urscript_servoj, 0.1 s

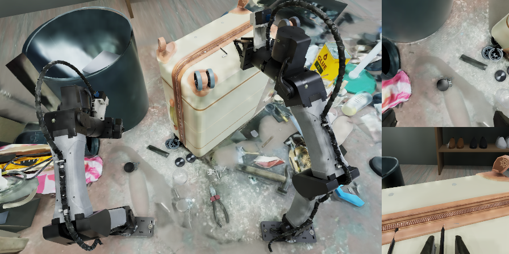R joints 26 108 140 -42 -4 2, 461 -77 521, 86 48 -16, 48 -88 -5, 21. L joints 13 77 97 -84 7 11, 272 352 310, 45 -2 -89, -1 -100 2, 93. Camera -87 45 932, 52 3 -86, 3 -100 -2
servoj([0.4470, 1.8878, 2.4519, -0.7259, -0.0613, 0.0427]) # right
rq_move(198) # right
servoj([0.2283, 1.3413, 1.6943, -1.4705, 0.1217, 0.2004]) # left
rq_move(0) # left

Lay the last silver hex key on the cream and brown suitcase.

servoj([0.4431, 1.8613, 2.4764, -0.7470, -0.0810, 0.0429]) # right
rq_move(196) # right
